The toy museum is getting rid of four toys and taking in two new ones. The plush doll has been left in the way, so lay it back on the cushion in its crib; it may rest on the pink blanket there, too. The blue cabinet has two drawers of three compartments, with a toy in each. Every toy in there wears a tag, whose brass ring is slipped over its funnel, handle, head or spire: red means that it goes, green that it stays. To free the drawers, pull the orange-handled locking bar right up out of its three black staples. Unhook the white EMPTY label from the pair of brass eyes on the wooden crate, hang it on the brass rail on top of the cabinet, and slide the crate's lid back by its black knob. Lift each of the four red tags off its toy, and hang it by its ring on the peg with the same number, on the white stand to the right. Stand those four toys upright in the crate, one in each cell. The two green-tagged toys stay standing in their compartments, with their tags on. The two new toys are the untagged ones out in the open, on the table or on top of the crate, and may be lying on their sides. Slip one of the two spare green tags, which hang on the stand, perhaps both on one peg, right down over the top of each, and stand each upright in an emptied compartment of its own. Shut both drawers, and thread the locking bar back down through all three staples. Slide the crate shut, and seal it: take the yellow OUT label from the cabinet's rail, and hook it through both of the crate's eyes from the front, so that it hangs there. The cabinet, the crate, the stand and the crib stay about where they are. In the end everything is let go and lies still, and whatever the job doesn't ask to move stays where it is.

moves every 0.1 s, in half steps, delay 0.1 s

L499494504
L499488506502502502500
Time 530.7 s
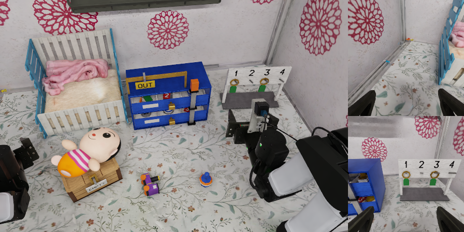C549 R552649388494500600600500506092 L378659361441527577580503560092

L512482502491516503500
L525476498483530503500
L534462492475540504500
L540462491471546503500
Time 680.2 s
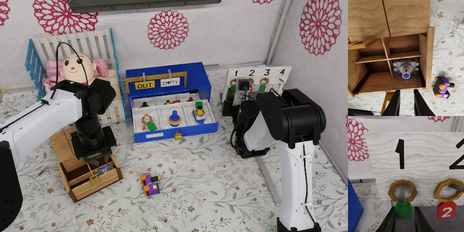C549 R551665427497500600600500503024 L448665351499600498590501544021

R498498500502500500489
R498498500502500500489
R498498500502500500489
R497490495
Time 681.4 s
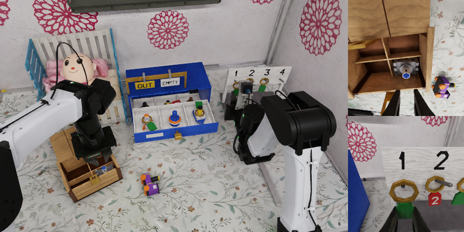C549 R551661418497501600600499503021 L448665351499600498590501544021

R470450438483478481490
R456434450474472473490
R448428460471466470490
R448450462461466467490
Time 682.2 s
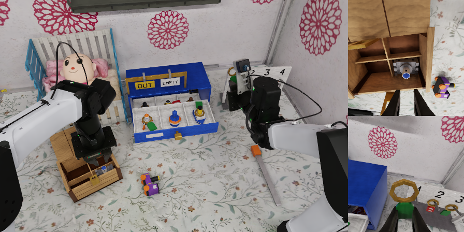C549 R543638408480522595595482524021 L448665351499600498590501544021

R446504438449468469490
R446516436448468471490
R449526434446470470490
R447528430446470472490
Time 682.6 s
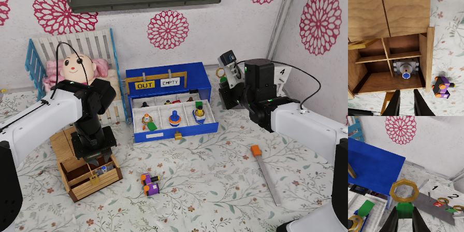C549 R535637403472545585588476542021 L448665351499600498590501544021

R444528425446470472490
R445532423446470472490
R449534422446470472490
R452532427448470472490
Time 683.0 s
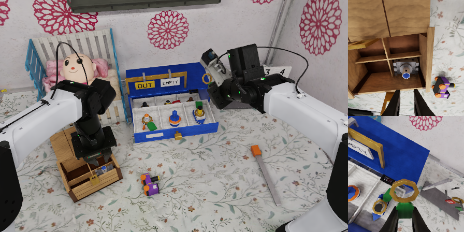C549 R525637397469566569578477558021 L448665351499600498590501544021

R456528429448470472490
R457526431450470473490
R459524432450470473490
R465524435452470471490
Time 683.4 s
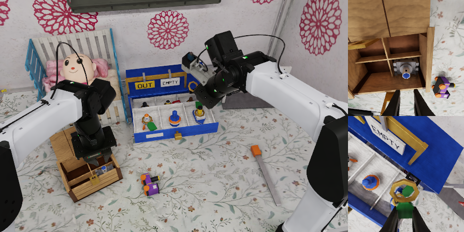C549 R516640392471584547566482573021 L448665351499600498590501544021

R468522438453470469490
R474522441453470467490
R480520444451470467490
R484518452457474470490
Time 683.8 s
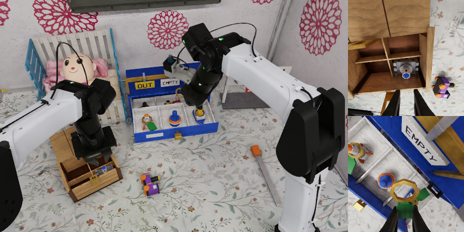C549 R509642390477593530555487583021 L448665351499600498590501544021

R489516457460478473490
R495512459465484478490
R506514456473488483490
R515516452478492486490
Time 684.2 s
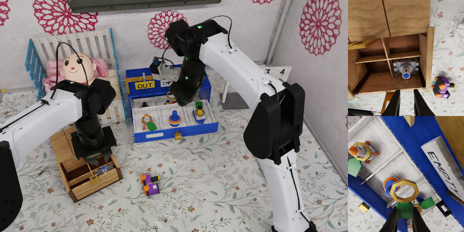C549 R504645391484597517546492588021 L448665351499600498590501544021

R519518451482494489490
R514520458485494491490
R511516463487494494490
R508504469492494497490
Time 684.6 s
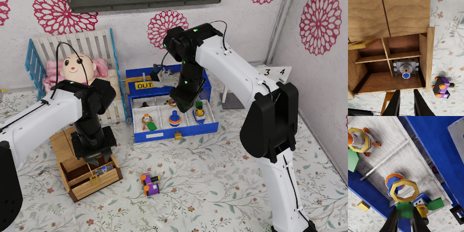C549 R505650388490599509545497589021 L448665351499600498590501544021

R505494472496496499490
R505490474496496499490
R505482474
R505480474
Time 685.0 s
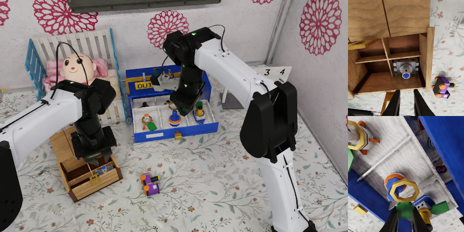C549 R505652388490599508545497589021 L448665351499600498590501544021

R505480474
R504480476
R503482480
R504488487
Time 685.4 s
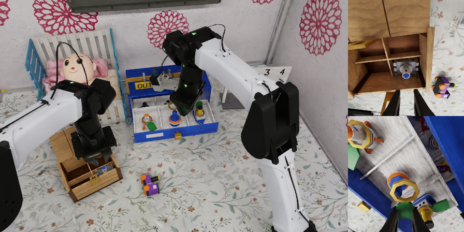C549 R505650386490599509544497590021 L448665351499600498590501544021

R504498491
R501504494
R498504498
hold
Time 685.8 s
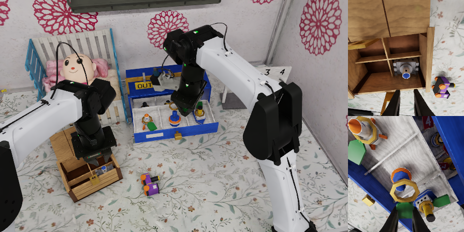C549 R506649385490599508543497590021 L448665351499600498590501544021

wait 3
R500492502502500500490
R502484502506500503490
R502488500
R503492496506500501490
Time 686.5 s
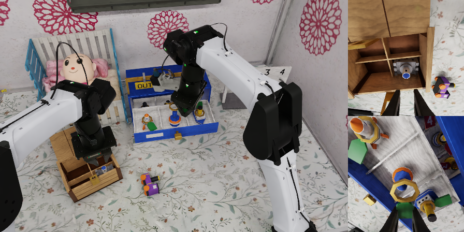C549 R506649384490599507543498590021 L448665351499600498590501544021

R503498496
R500506498504500499490
R498510502502500498490
R498512502
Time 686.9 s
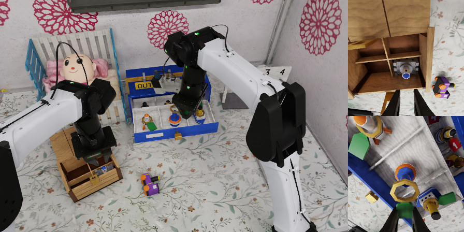C549 R507650382491599506543499590021 L448665351499600498590501544021

R500510502
R501508504
R499498506
R499490508506502501490
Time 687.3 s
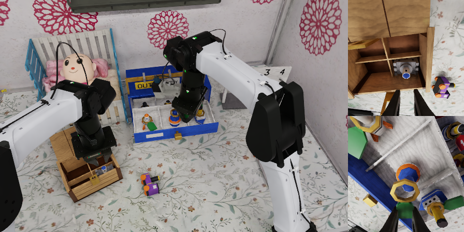C549 R507652381492600504543500590021 L448665351499600498590501544021

R499490506
R499490506
R499490508
R499490508
R499490508
R499492506
R499492504
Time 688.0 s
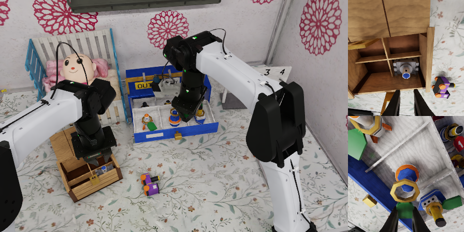C549 R507651382491599506543498590021 L448665351499600498590501544021

R500496502
hold
hold
hold
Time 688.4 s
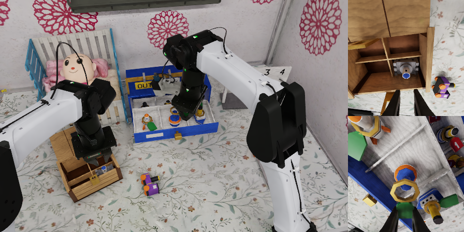C549 R507651382491599507543497590021 L448665351499600498590501544021

hold
R500508502
R500512502
R500516502
R500522500
R503528496
R505526495
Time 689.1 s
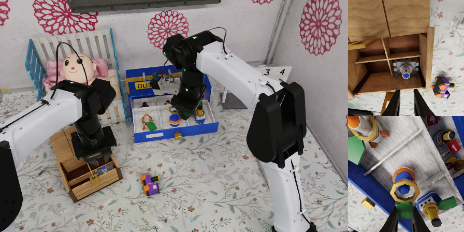C549 R506652383490599508543497590021 L448665351499600498590501544021

R505526495
R503524496
R503522496
R505524495
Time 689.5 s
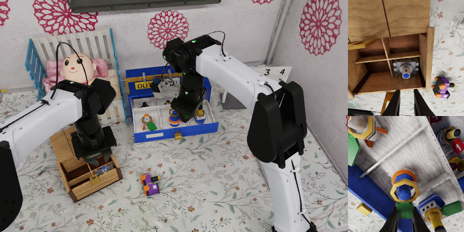C549 R506654383491599508543497590021 L448665351499600498590501544021

R505528493
R505526493
R505520495
R503514496
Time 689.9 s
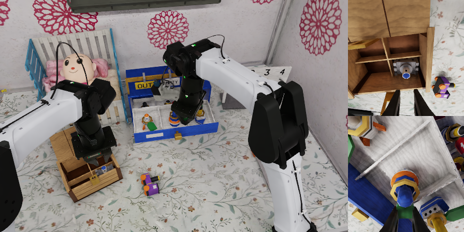C549 R506657383491599508543497590021 L448665351499600498590501544021

R505512495
R505510493
R505510493
R505510493
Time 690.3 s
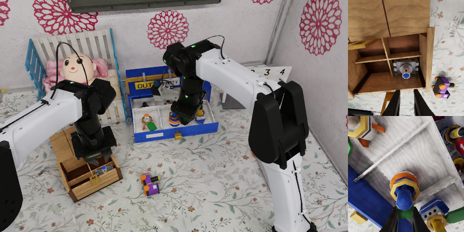C549 R506657383491599508543497590021 L448665351499600498590501544021

R503506494
R503504496
hold
hold
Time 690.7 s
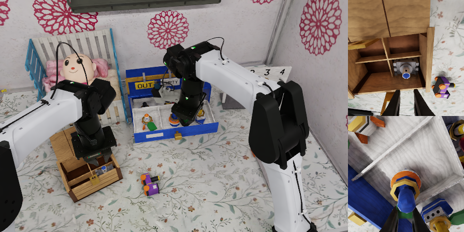C549 R507658382491599507543497590021 L448665351499600498590501544021

R500500500500498500514
R500500500500498500510
R500500500500500500507
hold
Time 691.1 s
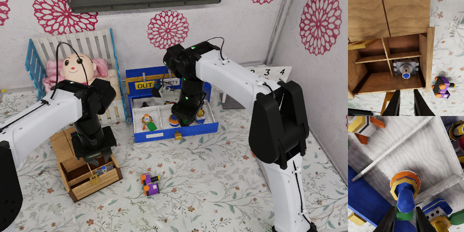C549 R506658383491599507543497590031 L448665351499600498590501544021

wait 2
R503464507504506503500
R505426515509512506500
R495420528520520514515
R486434532525526517515
R486456532527532517509
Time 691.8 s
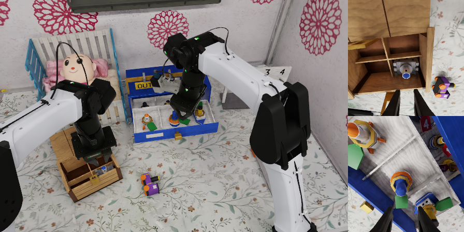C549 R505647385486598516548493587045 L448665351499600498590501544021

R484468544531538518500
R480472543533540520500
R477470541536540525500
R476470530540540527500
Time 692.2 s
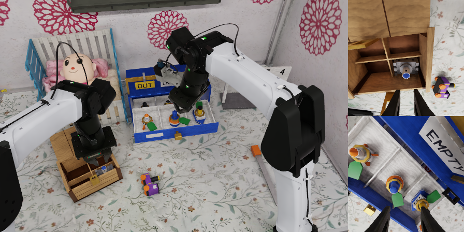C549 R504644388483594531563487577045 L448665351499600498590501544021

R478472522541540530500
R480478509541540532500
R480480500543540532500
R484486487543540534500
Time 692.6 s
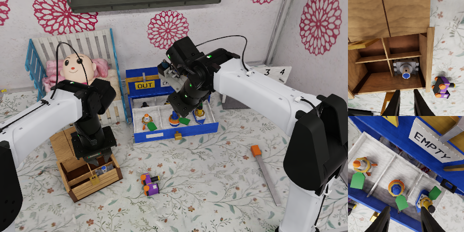C549 R504644384480586547576483563045 L448665351499600498590501544021

R485488479544540536500
R489492472544540538500
R489492468544542540500
R490490466545544543500
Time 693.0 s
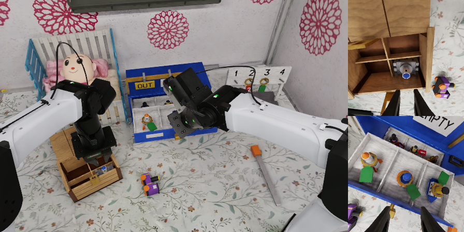C549 R504647374478576561584483551045 L448665351499600498590501544021

R493490462545546543500
R496488463545546545500
R499486461545548547500
R500478486536540539500
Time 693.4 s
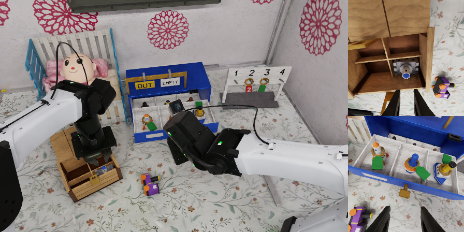C549 R503651362478562576592488537045 L448665351499600498590501544021

R499486496531536532500
R498494502526532527500
R499510496522528522500
R495514495516520515500
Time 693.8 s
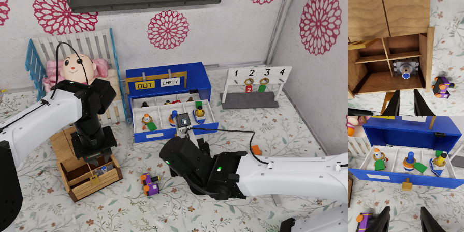C549 R503651356481548585597496524045 L448665351499600498590501544021

R500512514512516510500
R501508529509512508500
R500508533508510503500
R498512532504508501500
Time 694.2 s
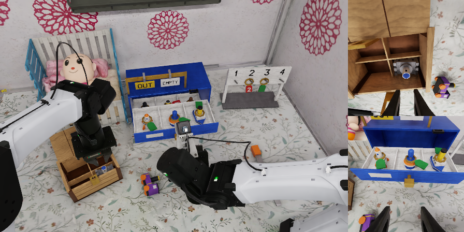C549 R502653356482545587598499521045 L448665351499600498590501544021

R499512526504506499500
R497506526504506501500
R495502526506506503500
R497504528506506503500
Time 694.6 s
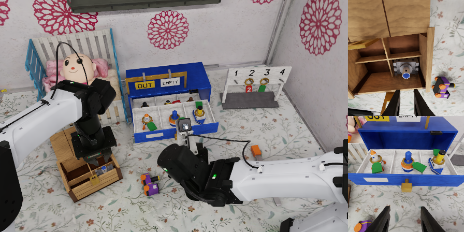C549 R503653359483544588598499519045 L448665351499600498590501544021

R496504524506506503500
R495504519504504501500
R496506513
R498508514
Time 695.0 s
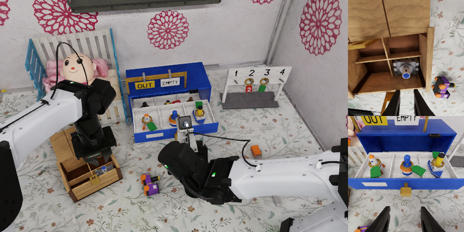C549 R503653361484543589598500518045 L448665351499600498590501544021

R498508514
R498508514
R496506509
R497500506
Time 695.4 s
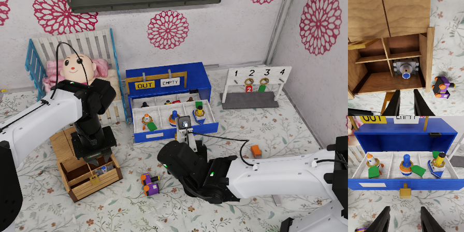C549 R502654362485543589598499517045 L448665351499600498590501544021

R499496504
R499496504
R502496502
hold
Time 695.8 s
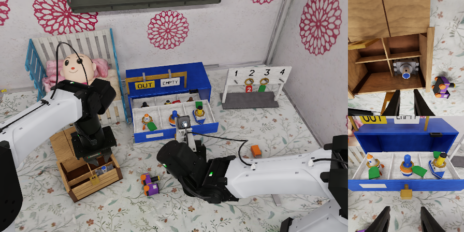C549 R502654362484543589598500517045 L448665351499600498590501544021

hold
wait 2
R495498515502500502500
R491502527
R486502532
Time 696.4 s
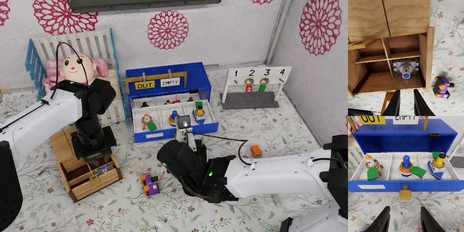C549 R503654363486542590599499516045 L448665351499600498590501544021

R483504527
R480502521501494506500
R481504517501494506500
R482504511499494504500
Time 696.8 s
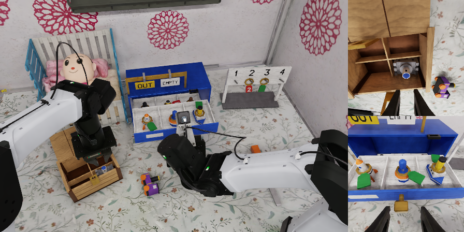C549 R503656368488541590599498514046 L448665351499600498590501544021

R484506509499494504500
R486506510497494504500
R488508512497494504500
R488508508498494502500
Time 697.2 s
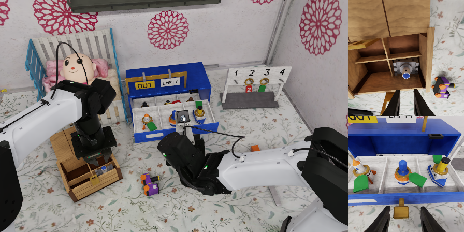C549 R503657370488541590599498514046 L448665351499600498590501544021

R487504504497494504500
R486502500499494504500
R486500500499494504500
R488500500497494504500
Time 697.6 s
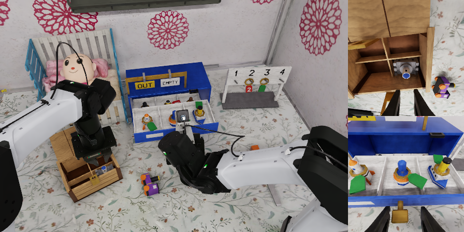C549 R502657371488541590599498514046 L448665351499600498590501544021

R488502498497494504500
R490502498
R492500499
R496500499
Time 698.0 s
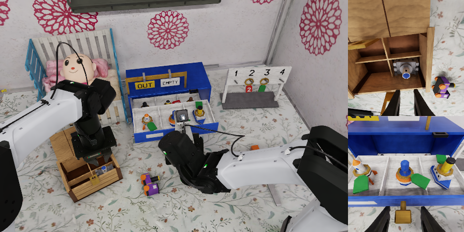C549 R501658371485542590599499516046 L448665351499600498590501544021

hold
hold
hold
R500500500500502500466
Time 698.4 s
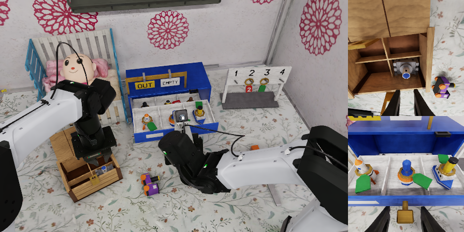C549 R501658371485542589599500517046 L448665351499600498590502544021

R500500500500502500466
R500500500500502500481
R502498500500502498492
R500500500500500498492
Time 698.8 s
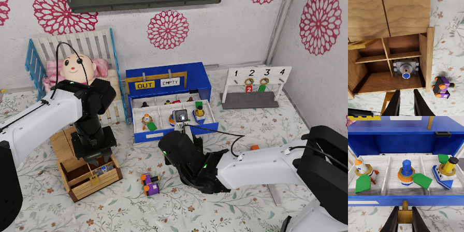C549 R501658371485542589599500517020 L448665351499600498590502544021

R500500500500500498492
R495498530
R490498559
R488498555
R489498561
R488498565
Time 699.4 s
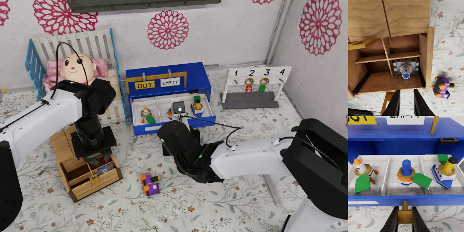C549 R500658378486543589599499516020 L448665351499600498590502544021

R486498577
R487498573
R490500557
R494500535
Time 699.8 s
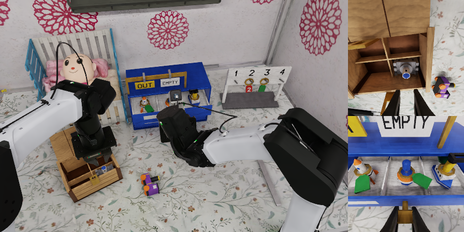C549 R498658390486543589599499516020 L448665351499600498590502544021

R495500530
R497500528
R495500530
R497500526
